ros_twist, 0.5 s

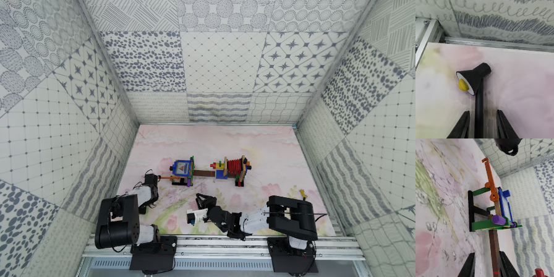R 184 112 95, 69 66 -30, 47 -11 87, 25. L 157 451 27, -8 73 -68, 99 11 0, 31. Camera -95 65 906, 62 1 -78, 1 -100 0

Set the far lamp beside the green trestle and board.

right_twist: {linear: {x: 0.000, y: 0.000, z: 0.000}, angular: {x: 0.00, y: 0.00, z: 0.00}}
right_gripper: {position: 0.025}
left_twist: {linear: {x: -0.017, y: 0.014, z: -0.016}, angular: {x: 0.01, y: 0.05, z: 0.05}}
left_gripper: {position: 0.031}
